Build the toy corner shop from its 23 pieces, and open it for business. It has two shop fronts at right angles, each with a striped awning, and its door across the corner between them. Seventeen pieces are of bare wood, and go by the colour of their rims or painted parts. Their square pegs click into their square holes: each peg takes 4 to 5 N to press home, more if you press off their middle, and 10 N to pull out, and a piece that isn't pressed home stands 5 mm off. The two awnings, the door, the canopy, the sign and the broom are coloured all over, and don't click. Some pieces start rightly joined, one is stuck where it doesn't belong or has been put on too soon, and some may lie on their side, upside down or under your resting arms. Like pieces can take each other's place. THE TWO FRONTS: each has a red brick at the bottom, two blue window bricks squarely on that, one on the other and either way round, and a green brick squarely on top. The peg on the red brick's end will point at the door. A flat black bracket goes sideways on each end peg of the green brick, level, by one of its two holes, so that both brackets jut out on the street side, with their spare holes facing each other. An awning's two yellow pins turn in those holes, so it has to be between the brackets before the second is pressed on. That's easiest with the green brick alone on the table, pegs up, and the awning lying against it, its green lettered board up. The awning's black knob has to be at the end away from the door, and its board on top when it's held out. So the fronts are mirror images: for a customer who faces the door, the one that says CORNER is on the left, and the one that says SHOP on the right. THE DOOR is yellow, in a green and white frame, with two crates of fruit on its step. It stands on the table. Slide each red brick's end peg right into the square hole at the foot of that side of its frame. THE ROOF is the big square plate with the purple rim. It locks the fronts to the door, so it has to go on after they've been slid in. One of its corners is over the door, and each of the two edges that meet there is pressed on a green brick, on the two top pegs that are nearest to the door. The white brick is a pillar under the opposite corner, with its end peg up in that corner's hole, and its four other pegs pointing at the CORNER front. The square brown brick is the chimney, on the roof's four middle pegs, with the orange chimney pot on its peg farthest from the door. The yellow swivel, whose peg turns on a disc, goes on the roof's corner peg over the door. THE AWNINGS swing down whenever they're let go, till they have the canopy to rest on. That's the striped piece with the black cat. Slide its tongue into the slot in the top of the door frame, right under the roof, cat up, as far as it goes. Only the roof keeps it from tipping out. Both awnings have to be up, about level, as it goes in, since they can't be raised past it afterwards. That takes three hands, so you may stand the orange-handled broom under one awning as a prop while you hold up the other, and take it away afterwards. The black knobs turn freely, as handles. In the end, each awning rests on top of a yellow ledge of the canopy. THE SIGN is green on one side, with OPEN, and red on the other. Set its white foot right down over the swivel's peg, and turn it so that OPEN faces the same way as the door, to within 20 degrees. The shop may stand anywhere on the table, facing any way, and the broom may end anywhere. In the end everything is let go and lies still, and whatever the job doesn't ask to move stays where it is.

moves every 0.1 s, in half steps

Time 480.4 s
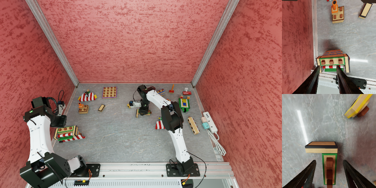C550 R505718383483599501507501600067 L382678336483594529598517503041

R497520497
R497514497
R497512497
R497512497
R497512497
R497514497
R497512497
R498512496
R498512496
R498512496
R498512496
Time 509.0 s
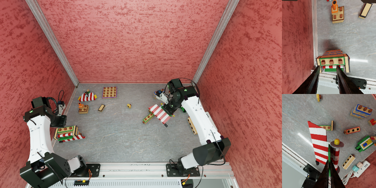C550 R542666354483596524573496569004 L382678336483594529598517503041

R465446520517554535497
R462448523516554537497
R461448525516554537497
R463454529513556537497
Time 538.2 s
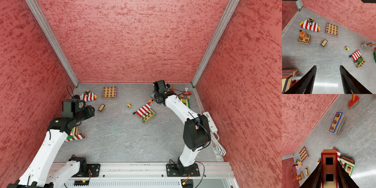C550 R528683395487576564572552453031 L423670355508569572592467521058

R429398472531498547490 L565466515523492460500
R438406472528498544490 L561470511521494463500
R437400466528496547490 L559466507520494460505
R435398462529496550490 L561464504519494456505
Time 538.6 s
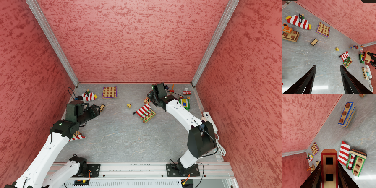C550 R519676390474567569562567459031 L433667355519561577585450518061

R443406463524494546490 L557468503516496462500
R441404459524492549490 L558466499516498459500
R442402454525492552490 L559464497514498455500
R448410456523492548490 L552466497512498461500
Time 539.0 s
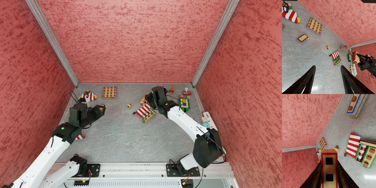C550 R512670382460557572550579465031 L443665353531553579574435515063

R446406450522490549490 L555462494512500458500
R447400445523488553490 L559462489510502454500
R456410450520490548490 L550468490508502460500
R456408443520486551490 L553464487507504457500
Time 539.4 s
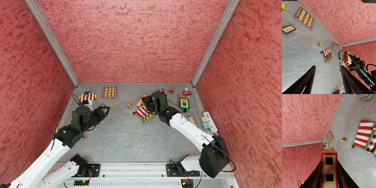C550 R506665374448546572537588470031 L452662351542545579561422512063

R455406439521484554490 L557460482506504453500
R461416444518486547490 L548466483505504460500
R460414435517484551490 L549462478503506456500
R461414431516482555490 L550460477501506452500
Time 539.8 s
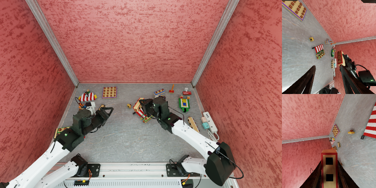C550 R500662365437534570523594475031 L460659347552537577546412511063

R471422442516484547490 L544466479502506460500
R467430446514482546490 L547464474499508457500
R463438451516482547490 L550460471497510451500
R460456467514486540490 L556460461494514445500
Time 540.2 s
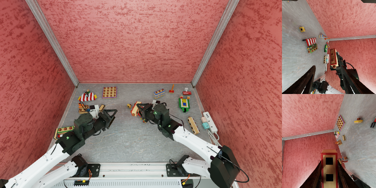C550 R496662357428523565510597476031 L468656341563528572529405512063

R465460486513490531490 L553460461492514447500
R473448504515494526490 L539460472495510456500
R482448503515496520490 L535464480495508462500
R488450498513496516490 L533472486497506466500
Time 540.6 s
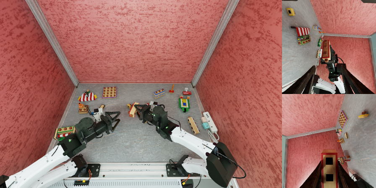C550 R493662357425518564505597478031 L474653336572520567512402516063

R491452495511496515490 L533480486497508469500
R492456494510496513490 L525482492499504476500
R492458494508496512490 L519486503501502483500
R492460494508496512490 L516488508502500488500
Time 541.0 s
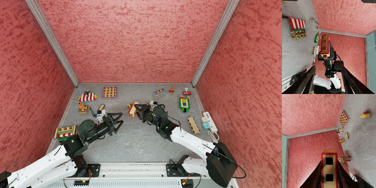C550 R493661357425517564504598479031 L478653334575515564504402518063

R492460494508496512490 L515494513502500491500
R492460494508496512490 L515498513504500493500
R492460494508496512490 L515498513504500493500
R492460494508496512490 L514498512504498493500
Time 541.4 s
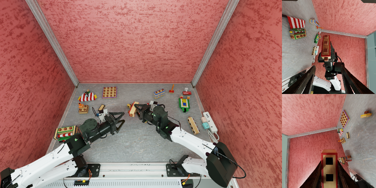C550 R492660357425516564503598479031 L480654336575515564503402519063

R492464494507496511490 L509494508505498494500
R495470493506498508490 L505490504505500494500
R498476496505498507490 L502488504505498494500
R500478497505500504490 L502490504505498494500
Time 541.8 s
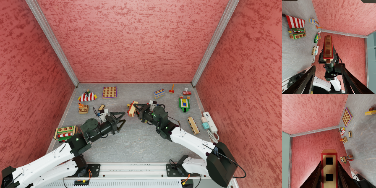C550 R491659357424513563500598481031 L481654337576514564503402519063

R501480498 L502490504504498495500
R501482498 L502492504504498495500
R501482498 L502492504
R501482498 L502494504
R503482500 L502494504
R503482500 L502492504
R503482500 L502494504
R503482500 L502494504
R503482500 L502494504
R503482500 L502494504
R503482500 L502494504
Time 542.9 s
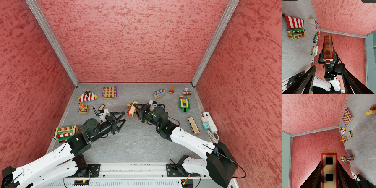C550 R491658356423512563500598481031 L481654337575513564502402518063

R502484501 L500494503
R500488500 L502496501
R499494502
hold
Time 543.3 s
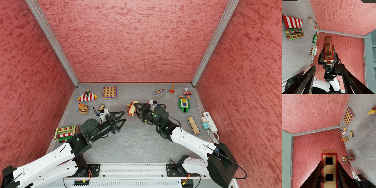C550 R491657356423511563499598482031 L481653337575512565501401517063

hold
hold
hold
hold
hold
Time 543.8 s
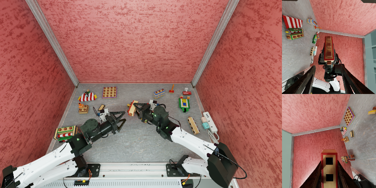C550 R491656356423511563499598482031 L481653337575512565500401517063

hold
hold
hold
L509500508
L516498516498502499500
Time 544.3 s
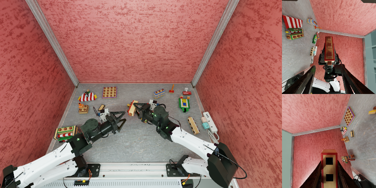C550 R491656356423510563499598482031 L482654338575512565501402518063

L522496518
L522484518
L520472514502502494500
L518464515505502494500
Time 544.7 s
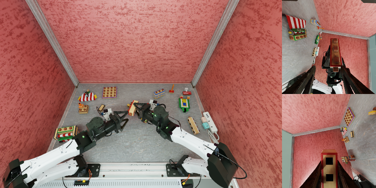C550 R492656357424510564499598483031 L484658340574516565503402521063

L517462514506502492500
R498502496 L518464513506502492500
R494502492500494500490 L522464511506504492500
R489502488500492500490 L522464511506504492500
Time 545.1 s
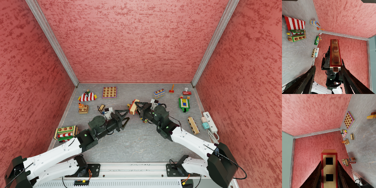C550 R494656359427510568498599483031 L486658343573516566503402521063

R486502486500490500490 L524464512506504492500
R483502480500486500490 L525466510506506492500
R478502476500484500490 L525466510506506492500
R475502474499482502490 L526466509505508494500
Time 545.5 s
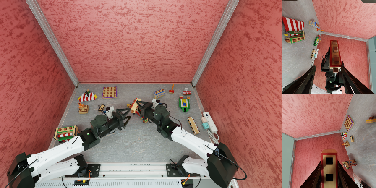C550 R496656361430510571498599483031 L487658345572516567502402521063

R470502470499480502490 L525466505505508494500
R468502466499478502490 L521466499505510494500
R465502463500476500490 L518466497505510494500
R464502462500476500490 L518466497505510494500
R464502462500476500490 L518466497505510494500
R464502462500476500490 L518468497505510494500
R464502462500476500490 L518466497505510494500
R464502462500476500490 L518468497505510494500
R464502462500476500490 L518466497505510494500
R464502462500476500490 L517466496505510494500
R464502462500476500490 L517468496505510494500
R464502462500474500490 L517468496505510494500
R464502462500476500490 L517468496505510494500
R464502462500474500490 L517468496505510494500
R464502462500476500490 L517468496505510494500
R464502462500476500490 L517468496505510494500
R464502462500474500490 L517468496505510494500
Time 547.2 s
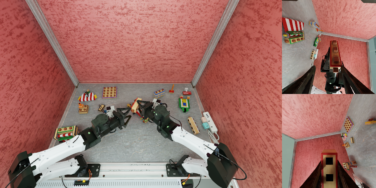C550 R497656362431510572497599483031 L488658346572516568502402521063

R464502462500476500490 L517468496505510494500
R462504461498474499490 L517470496505510494500
R462506461498474499490 L517472496505510494500
R462508461498474499490 L518472494505510494500
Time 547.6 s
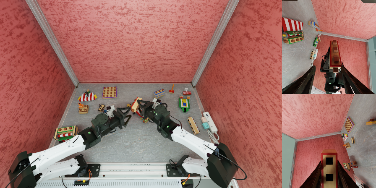C550 R497655362431509572497599484031 L488657346572515568502402520063

R462508461498474499490 L516472493505510494500
R462508461498474499490 L515472494505510494500
R462508461498474499490 L516472493504510495500
R461508460498474499490 L516472493504510495500
R462508461498474499490 L516474493504510495500
R461510460497474497490 L516474493504510495500
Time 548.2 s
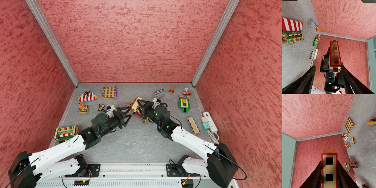C550 R497655362432509572496599484031 L488657346572515568501402520063

R461512460497474497490 L516476493504510495500
R461512460497474497490 L516476493504510495500
R461512460497474497490 L516476493505510497500
R461512460497474497490 L516476493505510497500
R461512460497474497490 L516476493504510495500
R461512460497474497490 L516476493504510495500
R462512461497474497490 L516476493504510495500
R461512460497474497490 L516476493505510497500
R461512460497474497490 L516476493505510497500
R462512461497474497490 L516476493504510495500
R461512460497474497490 L516476493505510497500
R461512460497474497490 L516476493505510497500
R462512461497474497490 L516476493504510495500
R461512460497474497490 L516476493504510495500
R461512460497474497490 L516476493505510497500
R461512460497474497490 L516476493505510497500
R461512460497474497490 L515476494505510497500
R461512460497474497490 L516476493504510495500
R461512460497474497490 L516476493504510495500
R462512461497474497490 L516476493505510497500
R461512460497474497490 L516476493505510497500
R461512460497474497490 L516476493504510495500
R461512460497474497490 L515476494504510495500
R461512460497474497490 L516476493505510497500
R462512461497474497490 L516476493505510497500
R462512461497474497490 L516476493504510495500
R461512460497474497490 L516476493504510495500
R461512460497474497490 L516476493505510497500
R461512460497474497490 L516476493505510497500
R461512460497474497490 L516476493505510497500
R462512461497474497490 L516476493504510495500
R461512460497474497490 L516476493504510495500
R461512460497474497490 L516476493505510497500
R461512460497474497490 L516476493505510497500
R462512461497474497490 L516476493504510495500
R461512460497474497490 L516476493504510495500
R461512460497474497490 L515476492505510497500
R461512460497474497490 L515476492505510497500
R462512461497474497490 L516476493504510495500
R461512460497474497490 L516476493504510495500
R461512460497474497490 L516476493505510497500
R462512461497474497490 L516476493505510497500
R461512460497474497490 L516476493504510495500
R461512460497474497490 L516476493504510495500
R500500500500500500490 L516476493505510497500
L515476492505510497500
L515476492505510497500
R495500496 L512478492505508497500
R495500496 L509480495505506497500
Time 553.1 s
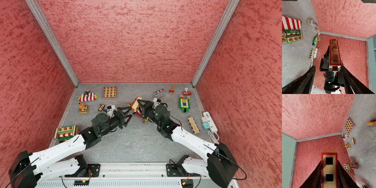C550 R497655362432509573496599485031 L489656346573514566501402520063

R495502496 L509480495504506498500
R495502496 L509480495504506498500
R495502496 L509482495504506498500
R495502496 L508482496504506498500
R495504496 L509482495504506498500
R495502496 L509482495504506498500
R495502496 L509482495504506498500
R495502496 L509482495504506498500
R495502496 L509482495504506498500
R494504495 L507482495504506498500
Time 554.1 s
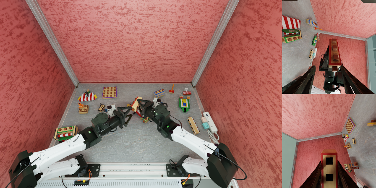C550 R497654362432508573495599485031 L490655346574513566500402519063

R495506493 L507486495504506498500
R497506495 L503494497
R505506504 L496502502
R508506506 L493506505
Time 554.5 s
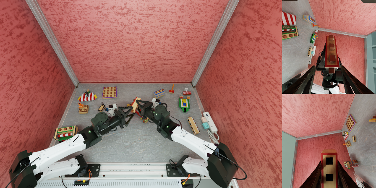C550 R495654361429508570496599485031 L491653345577511562499402518063

R509506508 L492506506500494503500
R509506508498506499490 L492506506500494503500
R509506508498506499490 L489506507500492503500
R511506509498506499490 L489506507500492503500
R511506509498506499490 L489506507500492503500
R509508508498506499490 L489506507500492503500
R511506509498506499490 L488506508500492503500
R511506509498506499490 L491504508500494503500
R511506509498506499490 L491504508
R511506509498506499490 L492502506500496503500
R511506509498506499490 L492502506
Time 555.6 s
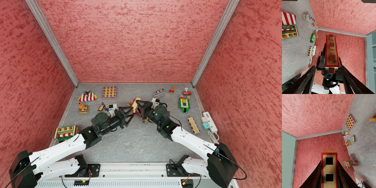C550 R495654360429508570496599485031 L492653344578511562500402518063

R511506509498506499490 L492500506500498503500
R511506509498506499490 L492502506
R511506509498506499490 L493502505499500504500
R509506508498506499490 L493504505
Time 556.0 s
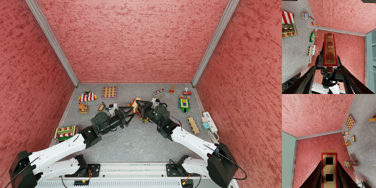C550 R495654360429508570496599485031 L492652344579510561500401517063

R506506505 L493504505
R506506505 L491508508498498506500
R506506505 L491510508498498506500
R506506505 L491510508498498506500
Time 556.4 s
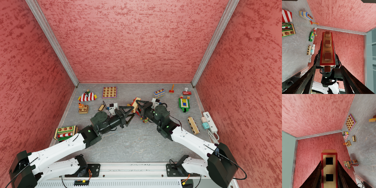C550 R495654360429508570496599485031 L493650343580509559500401516063

R506506505 L491512508498498506500
R506506505 L490512509498498506500
R506506505 L490512509498498506500
R506506505 L490510509498498506500
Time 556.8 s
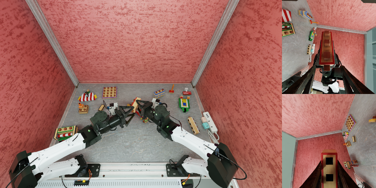C550 R495654361430508571496599485031 L493650343581509558500401515063

R505506504 L492510509498498506500
R503504503 L492510509498498506500
R502506501 L492512509496498507500
R502504501 L491512508496498507500
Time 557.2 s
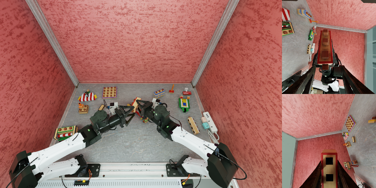C550 R496654361430508571496599484031 L493649343582509557501401515063

R502504501 L490512509495498506500
R502504501 L490514509496496505500
R502504501 L490516509496496505500
R502504501 L490516509496494505500
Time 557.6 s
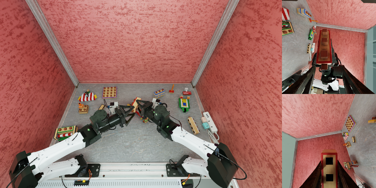C550 R496654361430508571496599484031 L493649343583509556501401515063

R502504501 L490516509496494505500
R502504501 L488516511496494505500
R502504501 L490516509496494505500
R502504501 L490516509496494505500
R500504500 L488516511496494505500
R500504500 L490516509496494505500
R500504500 L490516509496494505500
R500504500 L488516511496494505500
R498504499 L488516511496494505500
R500504500 L490516509496494505500
R500504500 L488516511496494505500
R500504500 L488516511496494505500
R498504499 L488516511496494505500
R498504499 L490516515496494505500
R498504499 L490518518496494505500
R498504499 L493518518496496505500
L496516517
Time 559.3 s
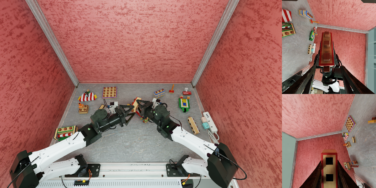C550 R496654361430508571496599484031 L493651345582511556502401516063

R500504500 L496510517
L496508517
R498504499 L497502516
R498504499 L497498516503500500500
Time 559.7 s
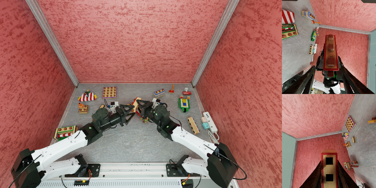C550 R496654361430508571496599484031 L493653346582513556504402518063

R500504500 L497496516
L496494517
R498504499 L497494516
R498504499 L499494517
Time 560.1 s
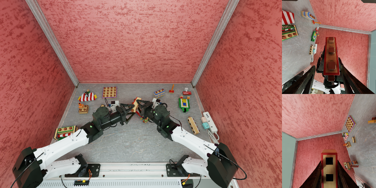C550 R496654361431508571496599484031 L493654348582513555504402518063

L499496517
R500504500 L499496517503500497500
R500504500 L496494515
R500504500 L495492509
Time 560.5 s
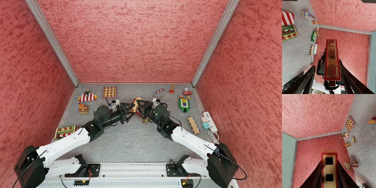C550 R496654361431508571496599484031 L493654350583513555504402518063

R500504500 L495490506
R498504499 L496490505
L495492506
L495492506
R500504500 L495492506
L495492506
L495492506
L495492506
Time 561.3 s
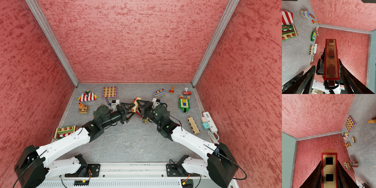C550 R496654361431508571496599484031 L494654350583513554503402517063

L495494506
R500504500 L495494506
L496498505
L497498503
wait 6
